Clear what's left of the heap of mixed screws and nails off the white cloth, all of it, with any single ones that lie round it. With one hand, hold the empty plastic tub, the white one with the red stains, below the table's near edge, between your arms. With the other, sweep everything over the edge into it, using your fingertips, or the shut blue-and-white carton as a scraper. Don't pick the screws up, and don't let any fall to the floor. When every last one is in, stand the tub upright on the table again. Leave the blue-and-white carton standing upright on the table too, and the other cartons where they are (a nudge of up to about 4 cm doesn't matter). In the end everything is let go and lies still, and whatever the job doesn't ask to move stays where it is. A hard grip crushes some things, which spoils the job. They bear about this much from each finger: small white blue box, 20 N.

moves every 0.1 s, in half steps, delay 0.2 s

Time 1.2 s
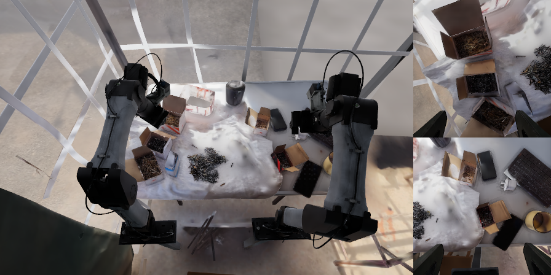C560 R580652345500591542600500499092 L454669367511594533580511442076

L554518569511554517500
L556518569511554517495
L556518569511554517500
L556518571513554515495
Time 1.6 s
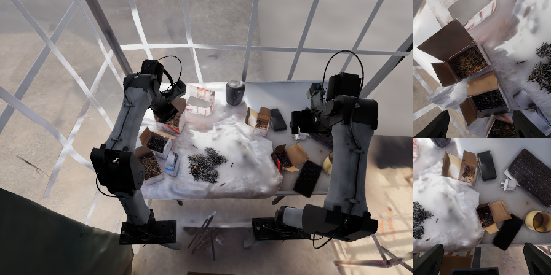C560 R580652345500591542600500499092 L462675376512594530562517423071

L556522571513552515500
L556522571513552515495
L558522572513554515500
L558522570515554513495
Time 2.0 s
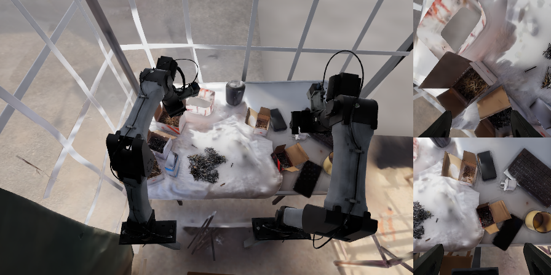C560 R580652345500591542600500499092 L470680387514594530540522411065

L558524566513554513500
L554528561513552511495
L551530553513548511500
L540524538512540507500
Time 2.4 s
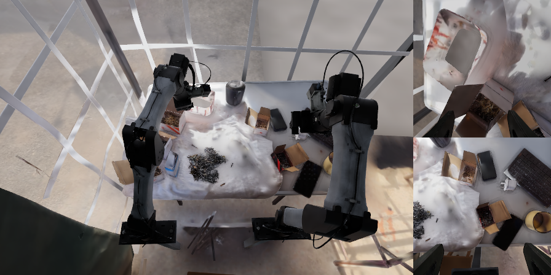C560 R580652345500591542600500499092 L479686398515594531516529405059

L534518530512536505500
L530514528512530503500
L529514524510528501500
L529514520508524500500
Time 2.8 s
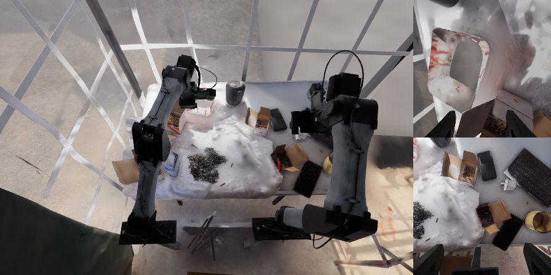C560 R580652345500591542600500499092 L482692403516594531499532405058

L527512518506522498500
L525508516506518498500
L525506516508518496500
L525506516508516496500
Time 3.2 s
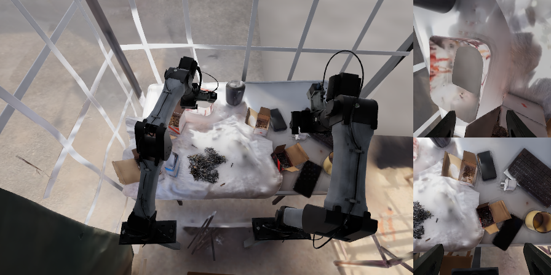C560 R580652345500591542600500499092 L484695405517594531491533406058

L523512509504516498500
L522518503500516498500
L520518501500512498500
L518514501500510498500
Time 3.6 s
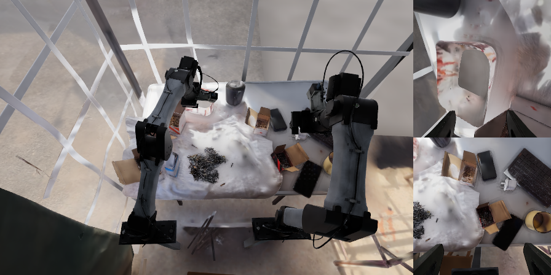C560 R580652345500591542600500499092 L485695407518592534486536408058

L516512499498508498500
L516510497498508498500
L514510499498508498500
L512508499498506498500
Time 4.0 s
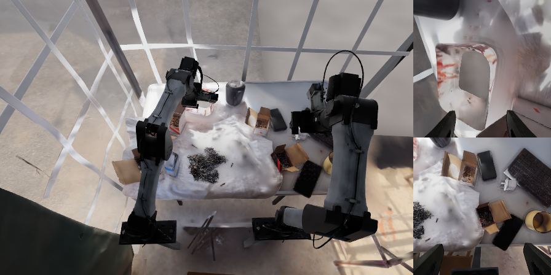C560 R580652345500591542600500499092 L486695407519592534485537408058

L508506500
L504498502
L502492502
L502490504
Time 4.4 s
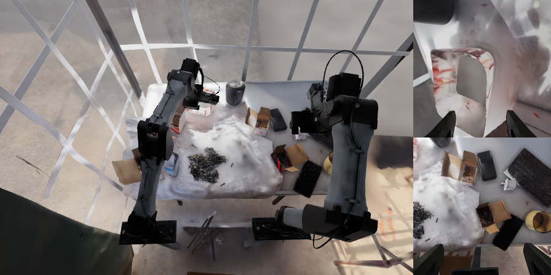C560 R580652345500591542600500499092 L487698407520593532482535408058

L502492502
L500496502
hold
hold
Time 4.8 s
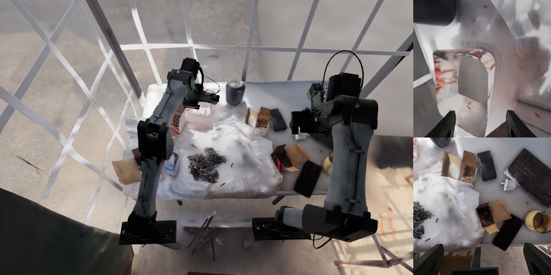C560 R580652345500591542600500499092 L488697407521592532482536408058

L502512502
L504526504498500500500
L504550504494500502489
L502570502490500501489
L502578502488500503494
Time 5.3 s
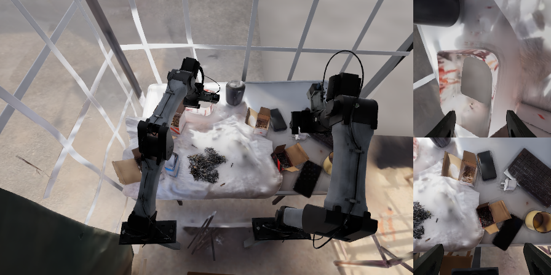C560 R580652345500591542600500499092 L488697409521592534482538409052

L498572498488500503500
L498558498490500501500
L500538500
L500532498496500502486
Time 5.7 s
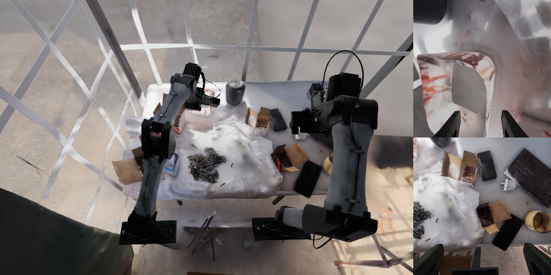C560 R580652345500591542600500499092 L489707410520593530482534408047

L498532500496500502486
L498536498496500502493
L498540496
L496540494494500502500
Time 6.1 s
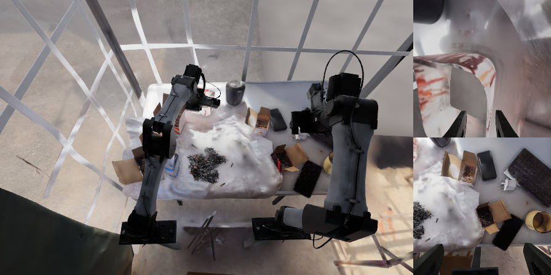C560 R580652345500591542600500499092 L489709411521593531482534408034

L496540492492500502500
L496534492492500502466
L496530492494500502466
L496522494496500502489
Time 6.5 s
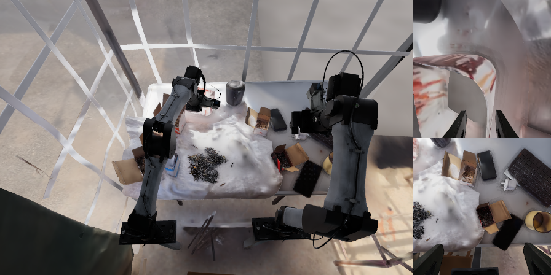C560 R580652345500591542600500499092 L489712411521593530482534408011

L494516494
L496514494
L494514494
L494514492
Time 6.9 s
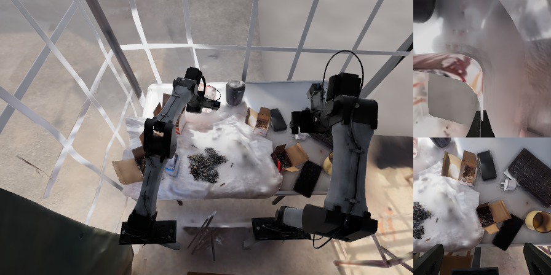C560 R580652345500591542600500499092 L489713411521593530482534408003

L495514490
L493512490
L493512490494500504498
L493512490494500504498
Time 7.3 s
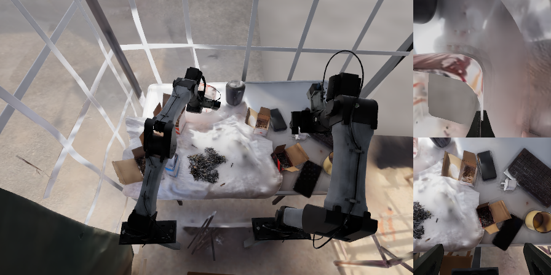C560 R580652345500591542600500499092 L490713411521593530482534408003

L494512492
L494510494
L494510494
L494510494
L494510496
L494510496
L496510498
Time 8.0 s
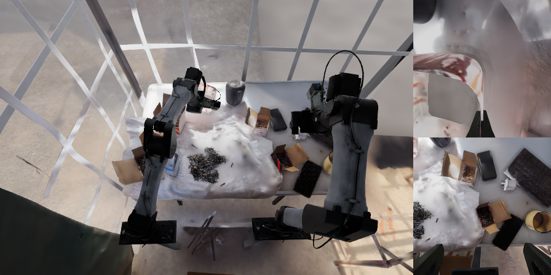C560 R580652345500591542600500499092 L490713411521593529482533408003

L496510500
L496510500
L496510500
L496510500
L498510500
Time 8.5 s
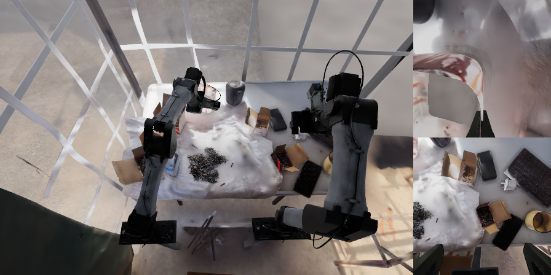C560 R580652345500591542600500499092 L489713411521593529481533407003

L498510500
L502506500500504500498
L508500500500508500498
L518492497502520500498
L528484496504530498498
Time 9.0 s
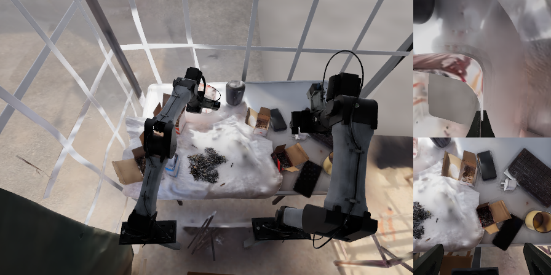C560 R580652345500591542600500499092 L489713411521593529480533408003

L531478488504542496498
L535474480504550494498
L542466466504550494498
L549460457504548492498
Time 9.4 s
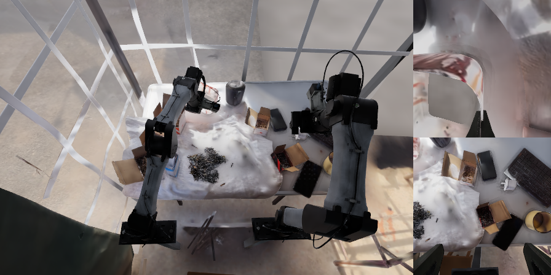C560 R580652345500591542600500499092 L490713409523594524465531411003

L560454439498530494498
L569446422494516496498
L569442414494494498498
L559438411494478498498
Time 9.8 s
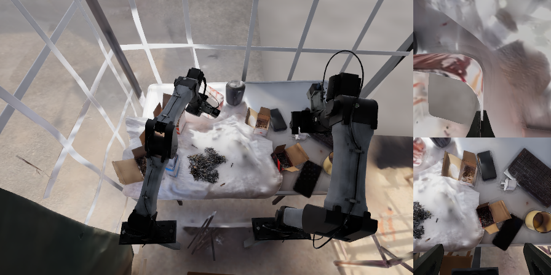C560 R580652345500591542600500499092 L495712402525595517451528417003

L545436413496462498498
L535436416496454498498
L527436419500448496498
L520434425504444494498
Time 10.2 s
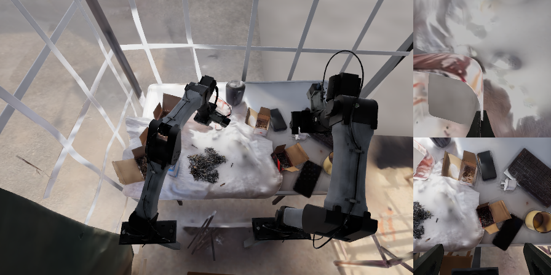C560 R580652345500591542600500499092 L503711386519598510458518411003

L517434423506442494498
L516432425508442492498
L516432425510442493498
L516430427511442491498
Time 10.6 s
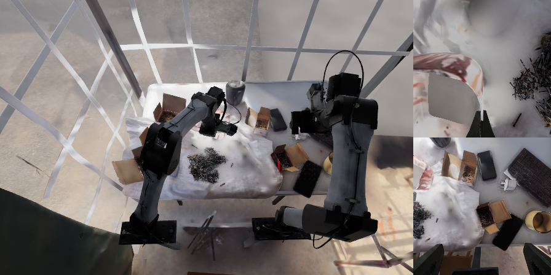C560 R580652345500591542600500499092 L504711371512599510479512403003

L516430427513448489498
L516432427515452487498
L516434427515458487498
R498500500 L518436429515468485498
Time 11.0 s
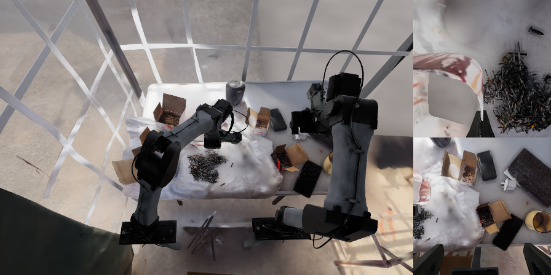C560 R580652345500591542600500499092 L505709355506599510500510400003

R496500500 L518438429517476483498
R478506499498502500500 L516444427515484483498
R460512498496502502500 L518446425515488485498
R438520496494504502500 L518446427515488483498
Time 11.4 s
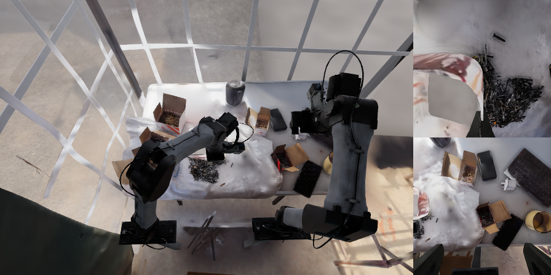C560 R580652345500591542600500500092 L507708341505599511509510401003

R430522494494510502500 L518448425515488483498
R426520494496514502500 L518448427515488483498
R428518494496516502493 L518450429515488483498
R428516496496518502493 L516454427515488481498
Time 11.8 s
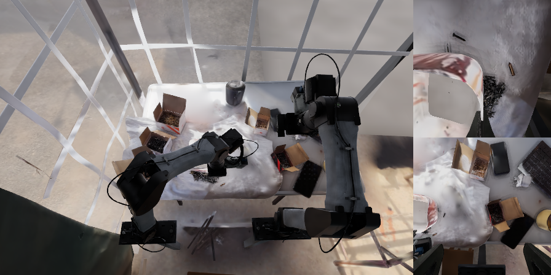C560 R567657344498593536600500504092 L508707326504599511508510401003

R428520498496518502500 L514456427513488481498
R428526500494520502500 L516456427513488481498
R426530500494520502500 L518456427513486481498
R426526502494520502500 L516460427511486481498
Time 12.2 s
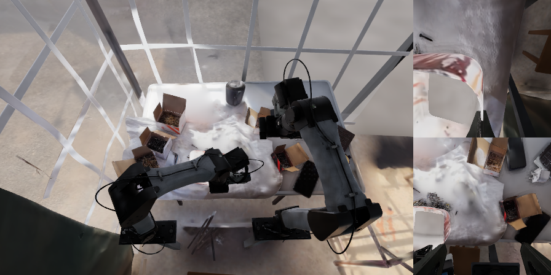C560 R553660343499595533600501502086 L509706312504599512507512401003

R426526502494518502495 L512462425509486483498
R426524502496518504495 L512462425509486483498
R424520504498518504500 L512462425509486481498
R422516503498518504500 L514464425509484479498
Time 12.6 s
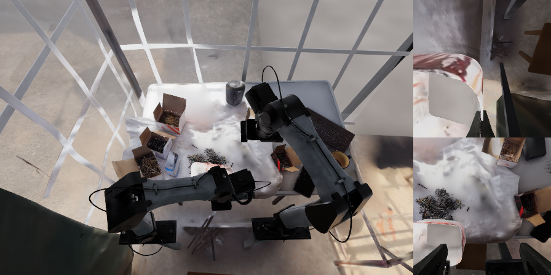C560 R540666342500596526600500499082 L511706297503599514506514401003

R417514507498516504500 L512464425507484478498
R415508509500516506500 L512466425505484480498
R415506507502514506495 L512468427505484480498
R415508507502514508495 L516470427503484478498
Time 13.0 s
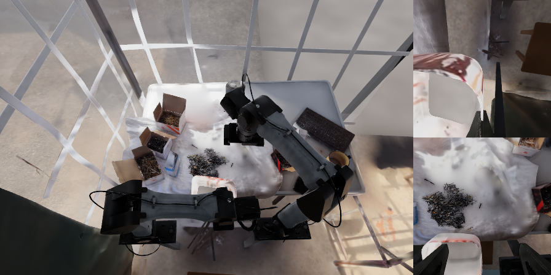C560 R526671341501598521600500495082 L511706283503599516506516401003

R413508507500514508500 L518486433503484478498
R411510507500514508500 L520502439503484480498
R408512505498512508500 L519528453501484482498
R408512501496512508500 L512548463501486486498
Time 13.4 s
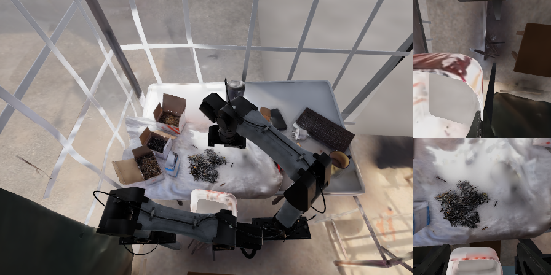C560 R513675341501598518600500492077 L512706270505598518507517402003

R408514501495512510493 L505560480501488488498
R408516497493510510493 L505562490501490488498
R408514495494510508500 L506562498501490488498
R408516493492510508500 L506562500503492488498
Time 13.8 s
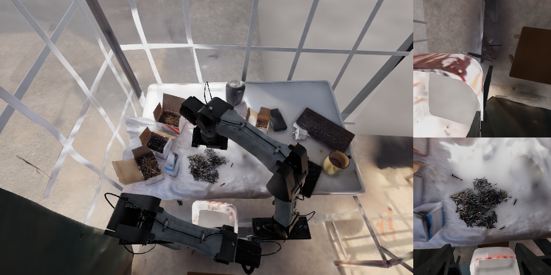C560 R499680341500599515599501489071 L513719265506598518510517402003

R406518492492510508500 L508564500503494488498
R408518493491510510500 L509556515503494490498
R408520493491510510500 L512546529501494490498
R414528491491508510495 L521526551501496490498
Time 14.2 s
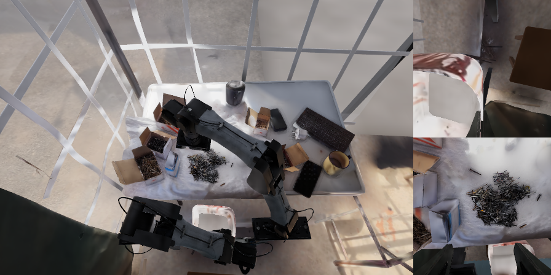C560 R485684341499599511599502486071 L512733265506598518511518402003

R424534492494508508495 L524510566501496490498
R444528491494506506500 L525498556501500488498
R456524491494506506500 L522490539501502488498
R462520494496506506500 L520486529501504490498
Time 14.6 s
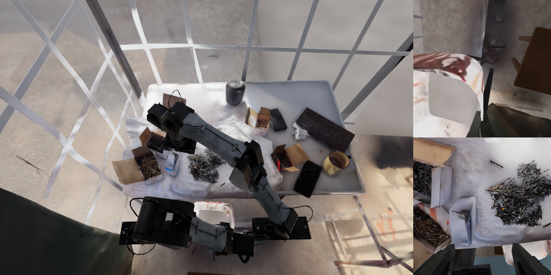C560 R474690341497600507599504484066 L514740273506598519515518403003

R464520492496506506500 L521484525501502490498
R469520490496504504500 L523482523499500488498
R471518490496504504500 L525480520499500486498
R476510493 L525480514499500486498
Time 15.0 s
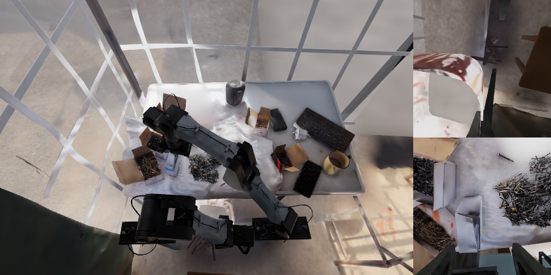C560 R470694340497600505598504482066 L513740277504598519513518402003

R478508493 L524480507499500486498
R476508495 L524480505499498486498
R474510494 L524480505499498486498
R474514492498502504500 L524480505499498486498
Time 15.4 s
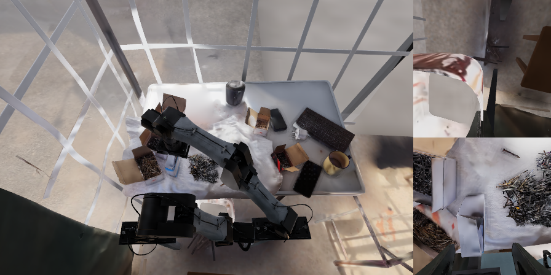C560 R468696340497600504598504481066 L514740278505598519512518402003

R480510493 L524480505499496486498
R484504493 L518480505499498488498
R486498495 L514482503499498490498
R486498495 L512482501498498492498
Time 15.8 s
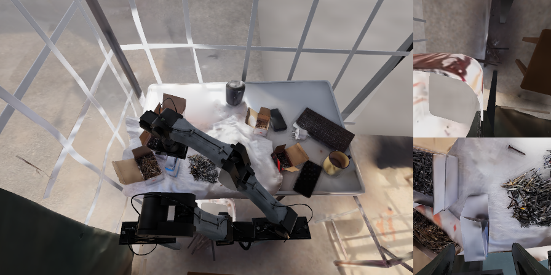C560 R467698340497600503598504481066 L515740279507598519513518402003

R486498495 L508488498
R486498495 L504494500
R488500495
R492502498
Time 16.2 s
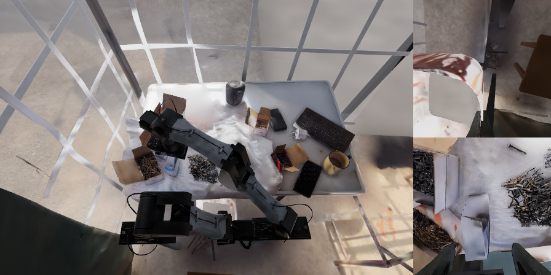C560 R466697339496600503598505481066 L516738279510598518514517402003

R494502500
hold
hold
hold
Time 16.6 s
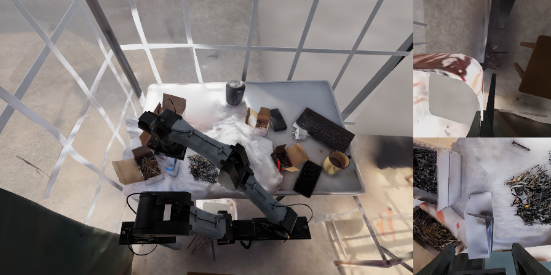C560 R465698339495600503598505480066 L516738279510598518514517402003

hold
R496506500498500498500
R494512498496500496500
R494532494493498490500
R494548492491498485500
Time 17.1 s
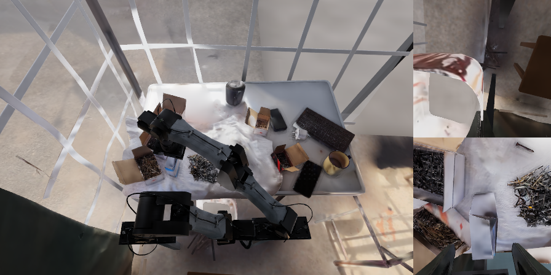C560 R464698340494600504598506480066 L516738279510598518514517402003

R498564492493500488495
R502564494493500490495
R508560494494500492500
R512556493494500492500
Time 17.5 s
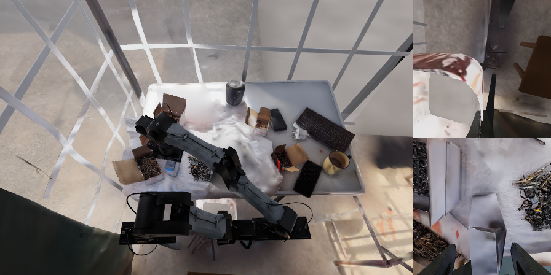C560 R462708339499600500598501481062 L516738279510598518514517402003

R517528491496500494500
R512502495
R508492496
R508484496
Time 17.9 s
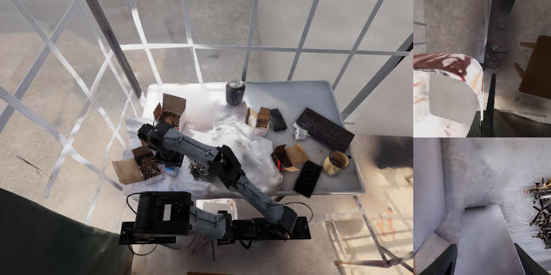C560 R463719338504600497598496481062 L516738279510598518514517402003

R510486499
R512492497
R512496497500500498495
R514502497500500496495
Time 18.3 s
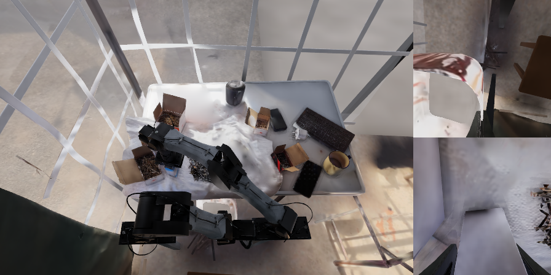C560 R462720339501600498598499481062 L516738279510598518514517402003

R514504497500500496495
R516504497500500496495
R520504495500500494495
R520504495500500492495
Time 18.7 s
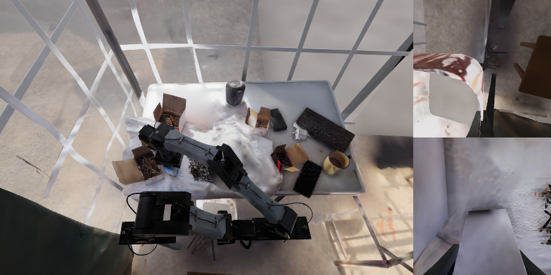C560 R462720339499600498598500481054 L516738279510598518514517402003

R520504495498500492495
R520504497500500492495
R518504497500500494495
R516504497500500494495
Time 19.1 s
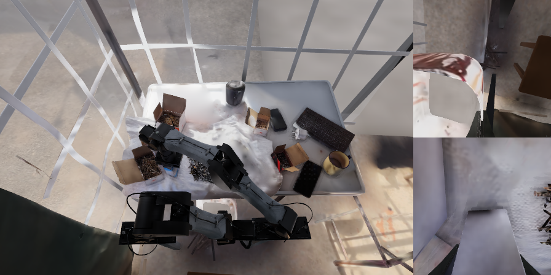C560 R462720338500600498598500481049 L516738279510598518514517402003

R516504497500500494500
R516504499500500494500
R516504497500500494500
R516504499500500494500
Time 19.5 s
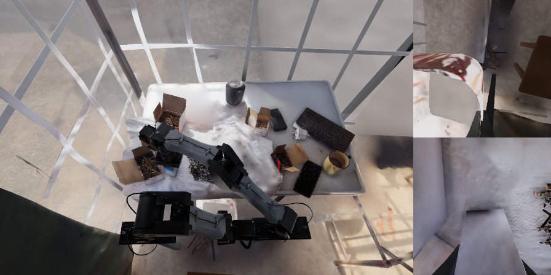C560 R462720338500600498598500481045 L516738279510598518514517402003

R516504499500500494495
R516504499500500494495
R516504499500500494495
R514504499500500494508
